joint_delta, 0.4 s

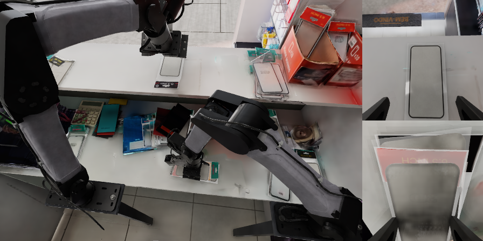R joints 60 154 77 -13 1 -25, 182 14 20, 1 0 -100, 100 -8 1, 70. L joints -29 108 92 -42 -17 -24, 443 124 415, 59 2 -81, 0 -100 -2, 91. Camera -71 0 804, 53 10 -84, 12 -99 -5

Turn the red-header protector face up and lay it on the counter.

R500426470458497501494 L500500500500500500501
